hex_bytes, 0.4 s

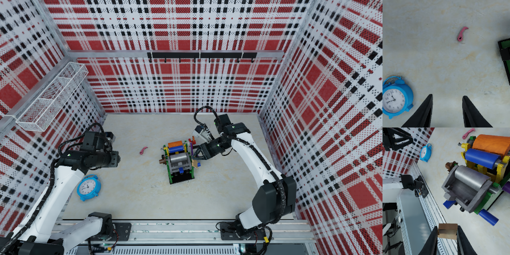R 22 643 376, -77 64 -7, 47 63 61, 23. L -354 676 382, 1 86 50, 100 -1 0, 37. Camera 879, 0 76 65, 100 0 0

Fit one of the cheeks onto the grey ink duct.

8EB7E984999F8894D1FFF80080080080080080099D
